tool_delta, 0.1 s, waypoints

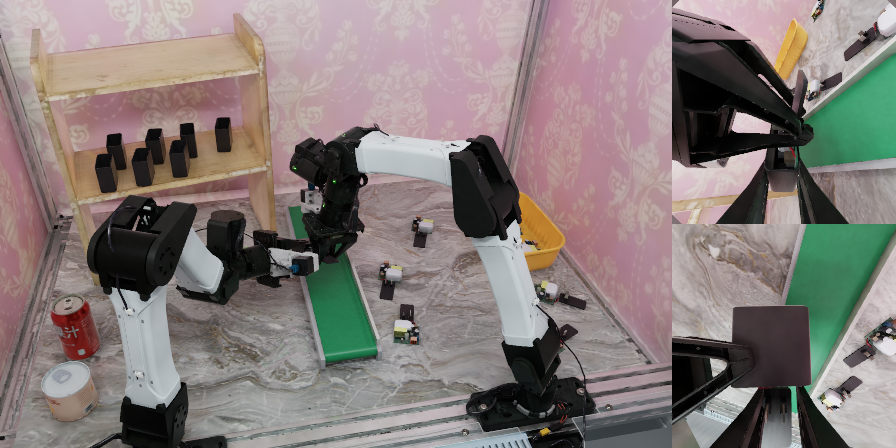R -19 726 911, -19 98 2, 87 16 46, 31. L -64 726 930, 75 24 61, 5 91 -42, 28. Camera 852, 0 58 81, 100 0 0

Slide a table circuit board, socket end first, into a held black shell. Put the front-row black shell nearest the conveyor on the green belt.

R514496492501514500499 L500499500501499500493
